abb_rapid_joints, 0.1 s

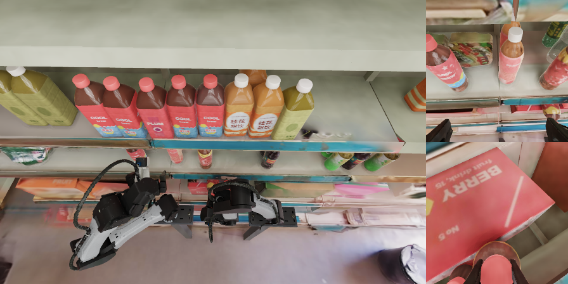R joints 91 127 25 37 45 -84, 113 44 234, 70 32 -64, 6 87 50, 28. L joints -53 9 53 -91 -41 -35, 106 270 560, 84 -3 -54, -2 -100 2, 93. Camera -185 31 1297, 51 1 -86, 2 -100 0
T_ROB_R: MoveAbsJ [91.1,127.0,25.2,37.3,45.0,-83.7], vmax, fine, tool0;
T_ROB_R: g_MoveTo 27.8;
T_ROB_L: MoveAbsJ [-53.3,8.6,53.2,-90.7,-40.7,-35.2], vmax, fine, tool0;
T_ROB_L: g_MoveTo 93.2;

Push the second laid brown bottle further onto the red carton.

T_ROB_R: MoveAbsJ [83.3,129.9,22.6,50.2,41.1,-96.0], vmax, fine, tool0;
T_ROB_R: g_MoveTo 0.0;
